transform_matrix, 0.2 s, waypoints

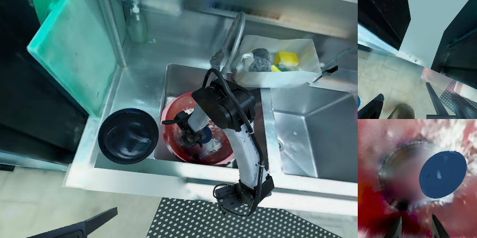R 267 -258 127, 4 -28 -96, 26 -92 28, 37. L 276 479 637, 49 1 -87, 2 -100 0, 92. Camera 93 -23 939, 34 -21 -92, -25 -96 12
right matrix: 0.964 0.262 0.041 0.267 0.263 -0.922 -0.284 -0.258 -0.036 0.285 -0.958 0.127; gripper: 0.037
left matrix: 0.869 0.018 0.495 0.276 0.014 -1.000 0.012 0.479 0.495 -0.004 -0.869 0.637; gripper: 0.092

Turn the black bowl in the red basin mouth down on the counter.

right matrix: 0.963 0.262 0.068 0.276 0.270 -0.909 -0.317 -0.264 -0.021 0.324 -0.946 0.112; gripper: 0.036
